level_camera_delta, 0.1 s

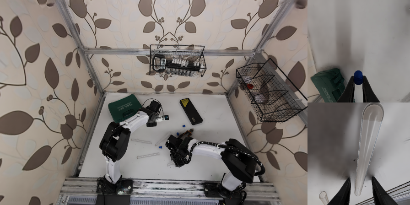R 123 904 239, -17 98 -11, 45 -2 -89, 36. L -19 830 503, 9 91 41, 7 41 -91, 14. Camera 918, -1 78 63, 100 1 0

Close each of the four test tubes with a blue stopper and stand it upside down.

R498501502501500501464 L500500500500500500486
